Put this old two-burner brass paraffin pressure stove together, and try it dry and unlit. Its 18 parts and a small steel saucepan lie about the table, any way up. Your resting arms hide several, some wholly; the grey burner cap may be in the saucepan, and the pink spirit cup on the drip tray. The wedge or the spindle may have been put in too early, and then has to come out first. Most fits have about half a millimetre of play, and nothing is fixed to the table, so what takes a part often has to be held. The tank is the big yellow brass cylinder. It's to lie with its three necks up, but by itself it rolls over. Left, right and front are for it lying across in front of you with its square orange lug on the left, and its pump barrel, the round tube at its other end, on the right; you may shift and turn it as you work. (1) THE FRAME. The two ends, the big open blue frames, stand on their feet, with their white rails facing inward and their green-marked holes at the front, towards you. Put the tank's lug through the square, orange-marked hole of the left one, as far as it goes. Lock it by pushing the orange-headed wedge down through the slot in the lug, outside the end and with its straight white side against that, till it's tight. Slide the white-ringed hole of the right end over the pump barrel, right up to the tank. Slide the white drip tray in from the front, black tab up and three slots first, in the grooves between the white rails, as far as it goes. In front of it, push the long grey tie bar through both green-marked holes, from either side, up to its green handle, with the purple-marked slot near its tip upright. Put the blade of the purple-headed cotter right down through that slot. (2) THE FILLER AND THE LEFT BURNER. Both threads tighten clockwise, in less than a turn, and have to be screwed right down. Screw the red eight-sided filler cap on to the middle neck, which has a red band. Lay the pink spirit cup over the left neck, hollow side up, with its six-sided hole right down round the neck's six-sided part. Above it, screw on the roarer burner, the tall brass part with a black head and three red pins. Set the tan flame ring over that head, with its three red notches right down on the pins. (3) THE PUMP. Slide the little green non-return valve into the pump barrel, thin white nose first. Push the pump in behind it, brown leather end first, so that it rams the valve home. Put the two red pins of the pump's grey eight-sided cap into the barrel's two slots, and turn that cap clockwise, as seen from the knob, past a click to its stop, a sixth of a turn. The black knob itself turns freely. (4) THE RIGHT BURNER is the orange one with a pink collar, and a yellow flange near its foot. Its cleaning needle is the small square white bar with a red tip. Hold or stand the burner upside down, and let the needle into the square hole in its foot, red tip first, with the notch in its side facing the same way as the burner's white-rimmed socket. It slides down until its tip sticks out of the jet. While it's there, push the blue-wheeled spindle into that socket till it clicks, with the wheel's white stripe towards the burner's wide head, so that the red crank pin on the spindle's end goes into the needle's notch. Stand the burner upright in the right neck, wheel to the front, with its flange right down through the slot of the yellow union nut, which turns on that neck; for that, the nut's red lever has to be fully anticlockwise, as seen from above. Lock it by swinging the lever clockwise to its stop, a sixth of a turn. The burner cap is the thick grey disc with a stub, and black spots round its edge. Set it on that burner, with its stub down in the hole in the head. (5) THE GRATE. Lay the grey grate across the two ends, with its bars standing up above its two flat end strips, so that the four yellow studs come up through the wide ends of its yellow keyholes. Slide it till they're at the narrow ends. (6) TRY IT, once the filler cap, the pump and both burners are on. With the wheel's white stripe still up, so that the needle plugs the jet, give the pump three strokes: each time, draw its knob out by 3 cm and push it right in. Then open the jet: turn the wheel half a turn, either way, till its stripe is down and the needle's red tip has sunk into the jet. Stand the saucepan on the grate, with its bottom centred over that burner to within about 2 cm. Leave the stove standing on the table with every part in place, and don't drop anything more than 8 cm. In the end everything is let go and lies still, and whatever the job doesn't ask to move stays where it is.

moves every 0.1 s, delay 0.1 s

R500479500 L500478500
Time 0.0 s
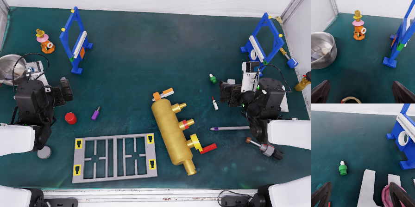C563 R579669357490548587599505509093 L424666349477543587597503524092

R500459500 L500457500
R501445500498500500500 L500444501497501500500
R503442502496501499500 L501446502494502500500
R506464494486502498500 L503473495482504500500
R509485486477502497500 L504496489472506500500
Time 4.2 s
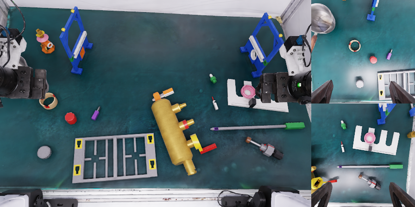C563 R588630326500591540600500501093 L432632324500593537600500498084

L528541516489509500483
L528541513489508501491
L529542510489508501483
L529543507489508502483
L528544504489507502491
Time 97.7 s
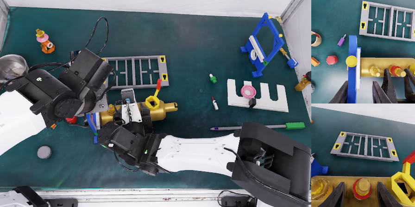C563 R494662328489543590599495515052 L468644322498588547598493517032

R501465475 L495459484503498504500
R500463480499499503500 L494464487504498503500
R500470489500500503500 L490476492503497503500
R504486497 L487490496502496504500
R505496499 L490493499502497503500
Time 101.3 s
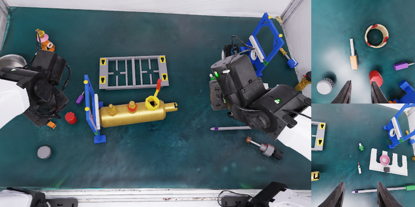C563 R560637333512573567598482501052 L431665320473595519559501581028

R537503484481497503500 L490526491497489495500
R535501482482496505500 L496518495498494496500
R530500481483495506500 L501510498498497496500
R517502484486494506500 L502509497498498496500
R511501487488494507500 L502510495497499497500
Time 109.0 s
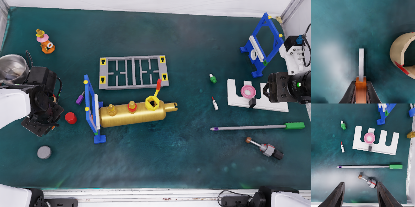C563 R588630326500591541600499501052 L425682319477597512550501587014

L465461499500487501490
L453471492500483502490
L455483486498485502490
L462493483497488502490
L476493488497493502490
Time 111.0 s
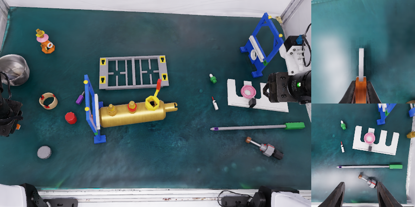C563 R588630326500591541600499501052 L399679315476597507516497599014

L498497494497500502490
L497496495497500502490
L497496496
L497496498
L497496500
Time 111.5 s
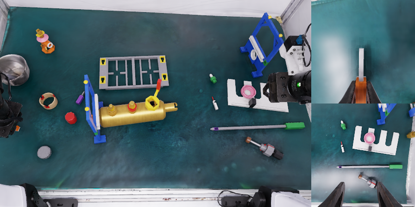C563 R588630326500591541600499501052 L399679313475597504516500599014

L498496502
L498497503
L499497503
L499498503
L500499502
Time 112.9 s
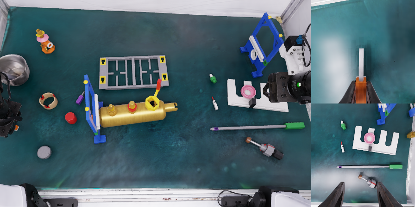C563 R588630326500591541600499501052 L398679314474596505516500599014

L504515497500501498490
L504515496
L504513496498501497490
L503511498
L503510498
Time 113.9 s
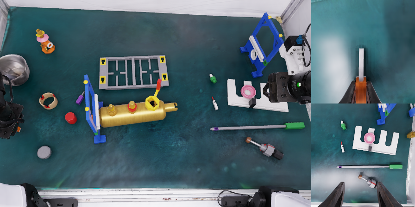C563 R588630326500591541600499501052 L399682314475597505517499599014

L502502498
L502502498
L502502498
L502502498
L502502498
L502502498
L502502498
L501502498
L501502498
L501502498
L501501499
L501500499
L500499500
hold
L499498502501500500525
L499498502501500500525
L499498502500500500521
L499499498
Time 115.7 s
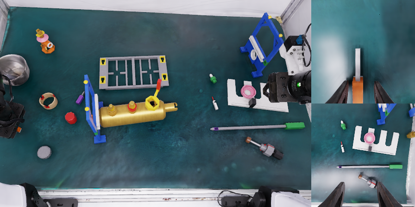C563 R588630326500591541600499501052 L399682315476597507517497598037

L499499498
L499499498
L500493497
L502488497
L505476497
L506463501
L503465505504499503500
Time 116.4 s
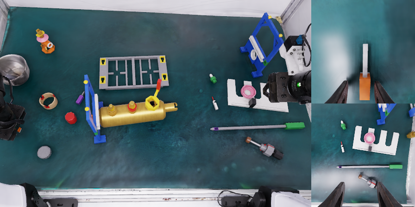C563 R588630326500591541600499501052 L400681312478597502517502598038

L501473507505499503500
L500485503503499503500
L499489504502499502500
L498489507503499503500
L498489508504499503500
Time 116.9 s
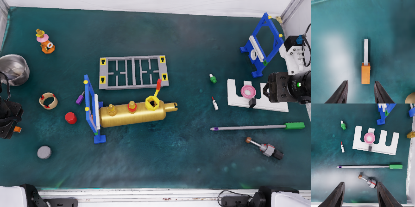C563 R588630326500591541600499501052 L401676311478597502518502598038

L497490508504499503500
L497492506504499503500
L497494504502499503500
L498497502
L498499501
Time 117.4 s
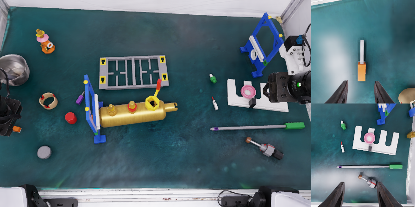C563 R588630326500591541600499501052 L401673313476597505517499599038

hold
hold
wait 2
L503504499499500507494
L506508497498499515494
L508509496498498521492
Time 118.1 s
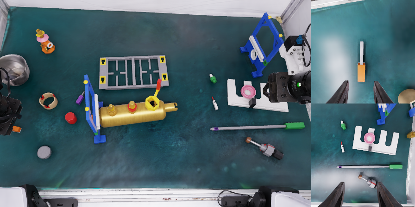C563 R588630326500591541600499501052 L401673314472596505517500599034

L506509493500497524495
L498504494501495519500
L496502495504495519500
L497499497506496521500
L498501495504497517500
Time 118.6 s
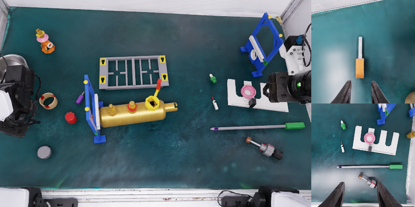C563 R588630326500591541600499501052 L405675313450586506517504598028

L500498497506498517500
L499496498507498518500
L499497495506498517500
L498498496504499512500
L495499495502498508500
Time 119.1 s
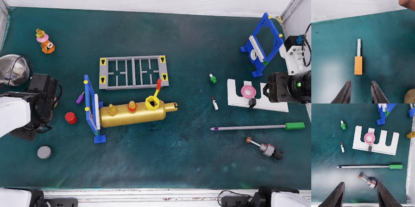C563 R588630326500591541600499501052 L408674314435575512518500598028

L495501495501498505500
L496503494499499503500
L496504493
L497504493
L498503494
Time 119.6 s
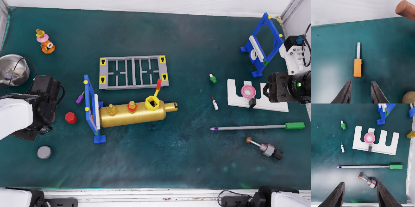C563 R588630326500591541600499501052 L407674314431571514517498599028

L499502497
L499501498
hold
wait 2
L495507500
L490512500
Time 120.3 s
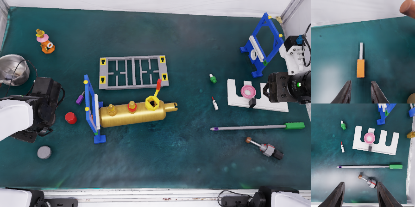C563 R588630326500591541600499501052 L406674313430571513517499599028

L488513501
L489512503499500500500
L491509506
L492509506
L493508504
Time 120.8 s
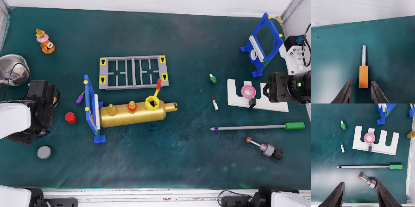C563 R588630326500591541600499501052 L402678312430570511515500599028

L493507504
L493507504
L495506504
L497506504
L498506503
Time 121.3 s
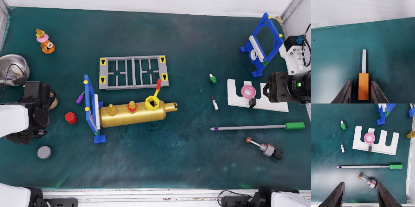C563 R588630326500591541600499501052 L400680313429570511515500599028

L498505502
L499504502
L500503502
L500503501
L500503501
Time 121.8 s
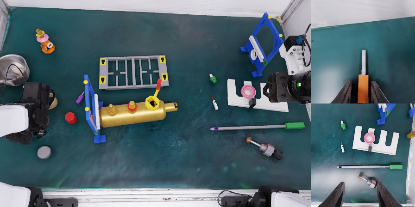C563 R588630326500591541600499501052 L399681313429570511516500599028

L500503501499501498493
L501503501499501498493
L502502501
L502502501
L501501501
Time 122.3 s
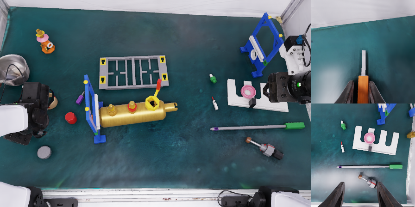C563 R588630326500591541600499501052 L399681313430570511516501599021

hold
L500500501500500500489
L500500501500499500489
L500500501500499500494
hold
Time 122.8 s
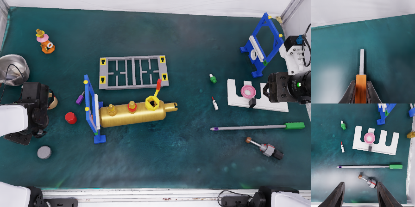C563 R588630326500591541600499501052 L399682313430571511517501599014

hold
hold
L501499501501500500486
hold
hold
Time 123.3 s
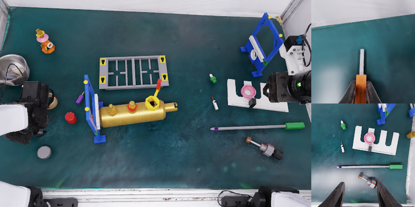C563 R588630326500591541600499501052 L399682313430571511517501599014

hold
hold
hold
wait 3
L501488501501500498490
L503475503501500497490
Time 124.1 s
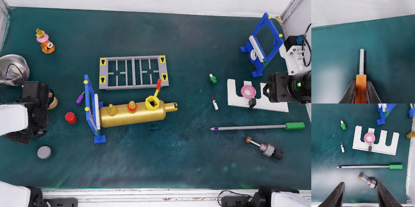C563 R588630326500591541600499501052 L399682313430571511516501599014

L512468510502500489490
L520468515503499483490
L528474511501499477490
L534480504499499474490
L537482498498499472490
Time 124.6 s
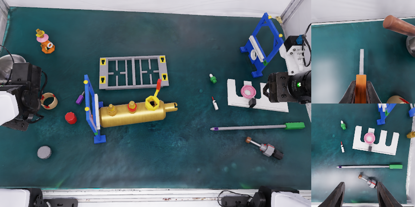C563 R588630326500591541600499501052 L404670321442580517515490598014

L539482497498499471490
L541482495498498470490
L543482495498498470490
L545483493498498470490
L546483493498497470490
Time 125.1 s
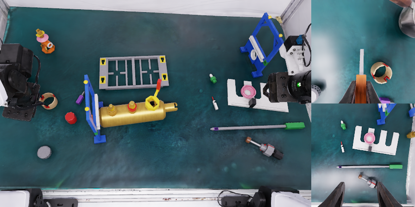C563 R588630326500591541600499501052 L418662323473595517509484598014

L546484493498497470490
L546484494498497470490
L546485494498497470490
L546485495498496470490
L546486496498496470490
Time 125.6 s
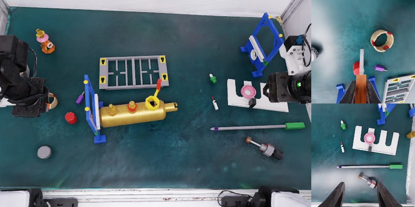C563 R588630326500591541600499501052 L433658322506599516499484599014

L545486498498496469490
L545488498498496469490
L543489499497497470490
L533492499498498477490
L529496499497498478490
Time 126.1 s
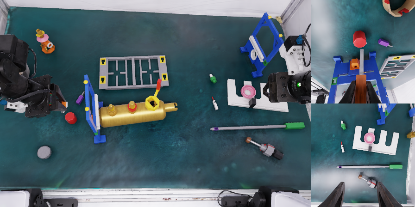C563 R588630326500591541600499501052 L447654322537592515489488599014

L527499498497498479490
L526500498496498480490
L521500498497499484490
L518500499497499486490
L517500498497500487490
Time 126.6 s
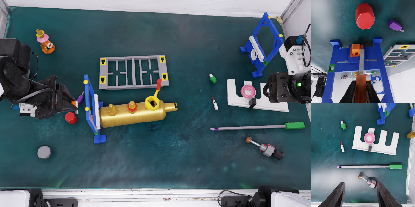C563 R588630326500591541600499501052 L454654322554583515485492599014

L516501498497500487490
L516501497497499487490
L516501497497499487490
L515501497497499487490
L512500499498500490490
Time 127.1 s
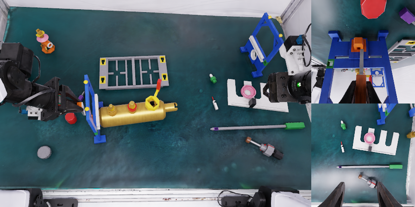C563 R588630326500591541600499501052 L458654322563577514483496598014

L509499499498500492490
L507499499499500494490
L505499498499500495490
L505500497498501496490
L505500497498501496490
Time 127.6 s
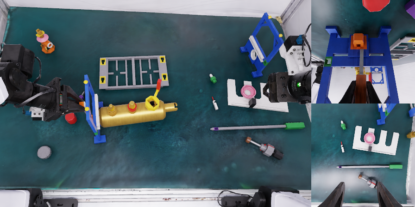C563 R588630326500591541600499501052 L460654322566574514482497598014

L504500497498501497490
L502501498
L501501498
L501501498
L500501498
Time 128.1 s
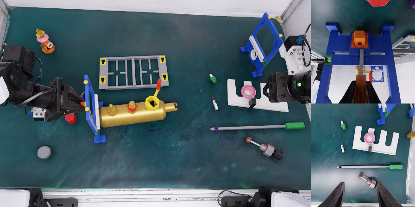C563 R588630326500591541600499501052 L461654322568572513483499598014

hold
hold
hold
hold
hold
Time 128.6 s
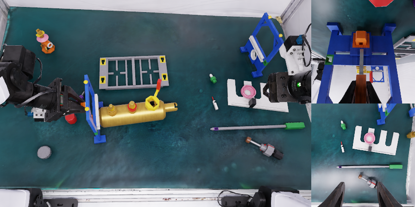C563 R588630326500591541600499501052 L461654321569572512483500598014

hold
L500503499501500499490
L501506499501500498490
L501507500502500496490
L501505503504500496490
L500502506504500497490
L499500507504499498490
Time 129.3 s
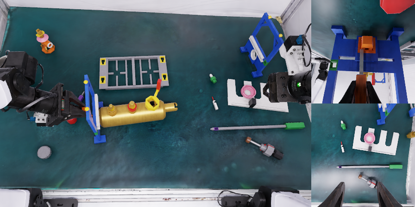C563 R588630326500591541600499501052 L461657319570570511483502599014

L499498507504499498490
L499498506504499499490
L499497505503499499490
L498497505503499500490
L498498504
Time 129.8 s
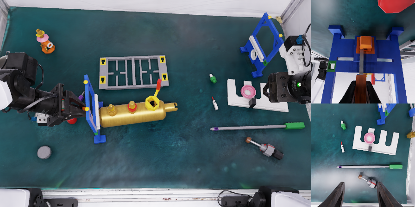C563 R588630326500591541600499501052 L462657320571569512483501599014

L499498503
L500498502
L500498501
hold
hold
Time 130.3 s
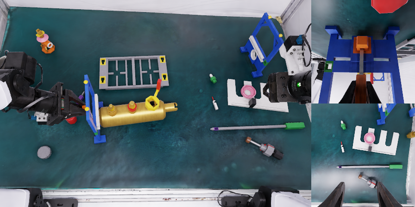C563 R588630326500591541600499501052 L461657321571569513483499598014

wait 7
L499499500
hold
hold
hold
hold
hold
hold
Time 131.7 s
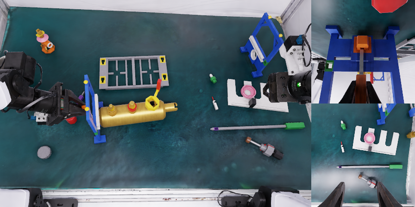C563 R588630326500591541600499501052 L461657321571569513482499598014

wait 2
L500501501
L501503501
L501504501
L501506501
L501507501
L502509500
L502509499
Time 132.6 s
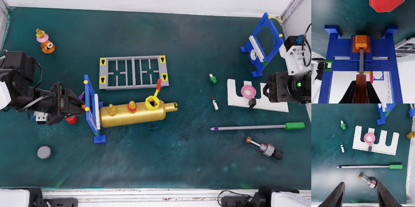C563 R588630326500591541600499501052 L461657321571569514482498598013

L502509498
L502508498
L502508498
L501507498
L500506498
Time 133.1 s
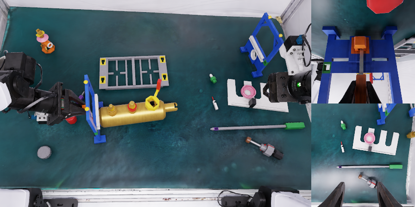C563 R588630326500591541600499501052 L461658321572568515482497598013

L500506498
L499506498
L499506498
L499506498
L499506498
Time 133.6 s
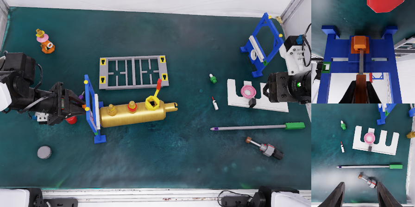C563 R588630326500591541600499501052 L461658322572567515482497598013

L499506498
L499506498
L498506498
L498506498
L499504498
L500503498498501502490
L500502498498501502490
L500501498498501502490
L500501498498501502490
L501500498498501502490
L501500497498501502490
L501500496498501502490
L501501496498501502490
L501501496498501502490
L501502496498501502490
L501503496498501502490
L501504497498501502490
L501505497498501502490
L501506497498501502490
L501506498498501502490
L501506498498502502490
L501506497498502502490
L500506497498501502490
L500506497498501503490
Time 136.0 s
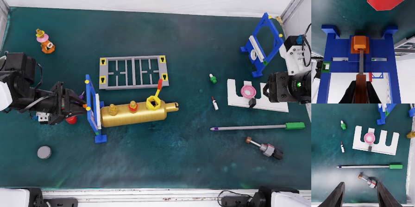C563 R588630326500591541600499501052 L462658322573566515482498598013

L500506497498501503490
L500506497498501503490
L499506497498501503490
L499506497498501503490
L500506497498501503490
L500506497498501503490
L500506497498501503490
L499506497498501503490
L500506497498501503490
L500504498499501502490
L500502498
L500500499499500501490
L500498500500500500490
L500497498499501502490
L500496497498502504490
L500496497498502504490
L500496497498502503490
L499497496
L499496496
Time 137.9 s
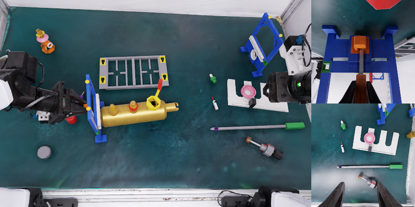C563 R588630326500591541600499501052 L462658322573567514483499598013

L499496497
L500495500
L500496500
L501497501
L500497502
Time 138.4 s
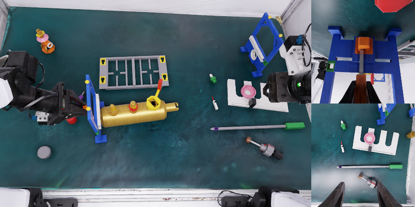C563 R588630326500591541600499501052 L462658320571569511483502599013

L500497503
L500497503
L500497503
L500497503
L500497503
L501497503
L501497503503499499490
L501497503503499499490
L501498502
hold
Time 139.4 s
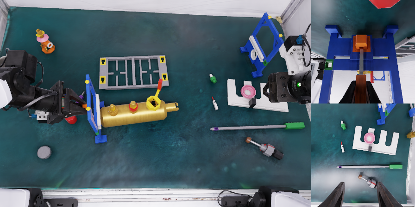C563 R588630326500591541600499501052 L462656321571569513484498599013

L501502498
L501502497
L501502497
L501502497
L500501499
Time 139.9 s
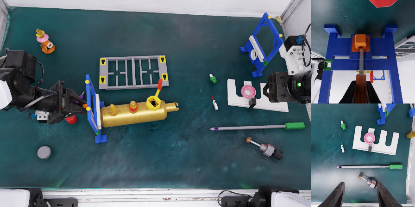C563 R588630326500591541600499501052 L462657321572568514483498599013

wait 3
L500502500
L501504500
L501505499
L501506500
L501506500
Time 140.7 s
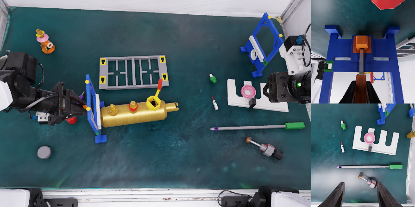C563 R588630326500591541600499501052 L462657321572568513483499599013

L501507501
L501506501
L501505500
L501503500
L501503500
